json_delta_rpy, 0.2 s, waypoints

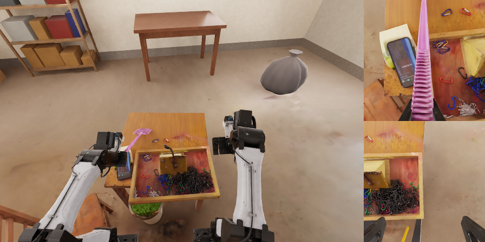R 273 -278 302, 48 0 -88, -2 -100 -1, 95. L 315 198 194, 51 -5 -86, -13 -99 -2, 21. Camera -114 -64 876, 70 -4 -72, -7 -100 0

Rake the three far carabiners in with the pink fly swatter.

{"left": {"position": {"x": -64.3, "y": 4.9, "z": -12.4}, "rotation": {"roll": 0.3, "pitch": 6.5, "yaw": -1.6}, "grip": 0.00}}
